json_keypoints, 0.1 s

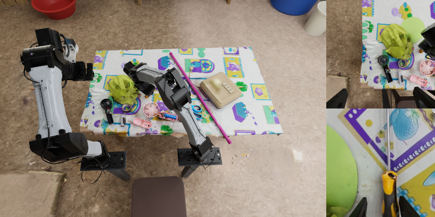R 389 12 17, 25 -20 -95, -68 -74 -2, 46. L 278 270 312, 47 -1 -88, -1 -100 1, 95. Camera -190 -35 885, 47 -3 -88, -5 -100 1
{"right": {"points": [358.8, 36.4, 130.2, 411.4, 36.8, 17.4, 366.7, -11.8, 15.7]}, "left": {"points": [221.9, 270.7, 418.4, 277.7, 212.4, 312.8, 278.4, 327.0, 312.1]}}

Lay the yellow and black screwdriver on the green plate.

{"right": {"points": [358.6, 32.8, 122.7, 408.5, 28.5, 8.8, 364.0, -20.0, 10.2]}, "left": {"points": [221.8, 270.7, 418.5, 277.7, 212.4, 312.8, 278.4, 327.0, 312.1]}}
